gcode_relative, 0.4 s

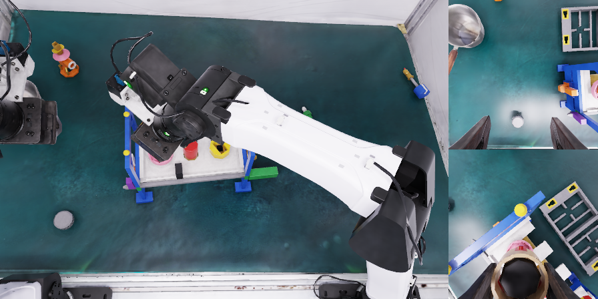R 287 119 179, 29 42 -86, 83 -56 1, 52. L 274 310 223, 40 -1 -91, -1 -100 1, 61. Camera -14 21 724, 44 -5 -90, -2 -100 5

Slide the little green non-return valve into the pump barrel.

T1 G91 G1 X-6.7 Y-9.3 Z19.6 A0.0 B0.0 C0.0 S75.2
T2 G91 G1 X0.0 Y0.0 Z0.0 A0.0 B0.0 C0.0 S61.1
